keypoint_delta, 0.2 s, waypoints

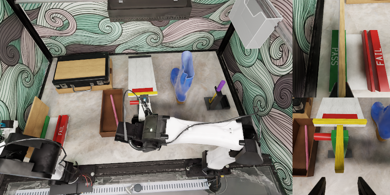R -6 634 296, -4 67 74, 100 -2 7, 45. L -529 729 240, -2 71 71, 100 -1 4, 8. Camera 853, 0 85 52, 100 1 0

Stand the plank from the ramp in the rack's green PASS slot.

R500500500500500500500500500 L502504503489505495504505495
